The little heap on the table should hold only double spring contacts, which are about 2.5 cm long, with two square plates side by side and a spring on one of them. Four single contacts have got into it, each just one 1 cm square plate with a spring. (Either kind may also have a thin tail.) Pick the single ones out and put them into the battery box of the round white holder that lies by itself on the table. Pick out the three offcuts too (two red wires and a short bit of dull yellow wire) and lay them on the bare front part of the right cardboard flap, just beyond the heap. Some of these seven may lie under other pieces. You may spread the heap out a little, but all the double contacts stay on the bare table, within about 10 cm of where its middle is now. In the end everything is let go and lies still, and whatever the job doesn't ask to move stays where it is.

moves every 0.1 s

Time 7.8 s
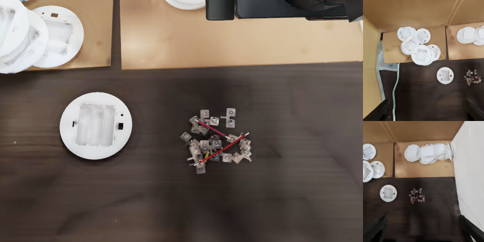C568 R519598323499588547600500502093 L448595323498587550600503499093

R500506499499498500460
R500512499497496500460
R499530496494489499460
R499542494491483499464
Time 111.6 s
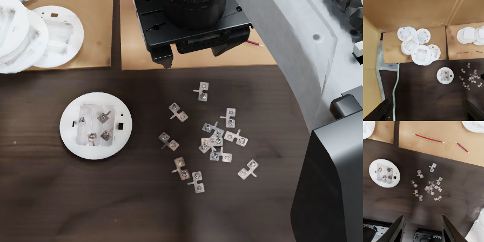C568 R501635326500600500597500525050 L448595323498587550600503499093

R501502501
R501502501
R501502501
R501502501
R500502501
R500502500
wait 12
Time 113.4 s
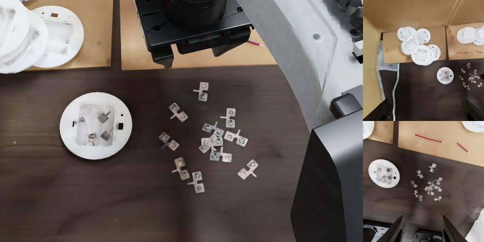C568 R501636326500600500597500525050 L448595323498587550600503499093

hold
hold
hold
hold
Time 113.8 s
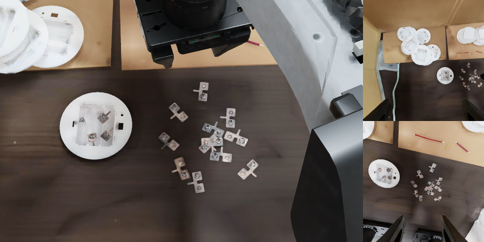C568 R501636326500600500597500525050 L448595323498587550600503499093

hold
hold
hold
hold
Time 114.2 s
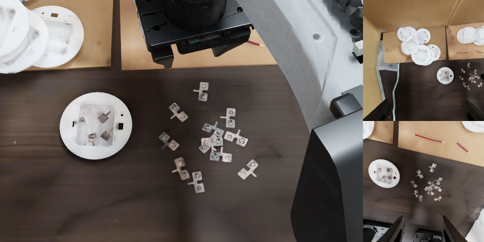C568 R501636326500600500597500525050 L448595323498587550600503499093

done
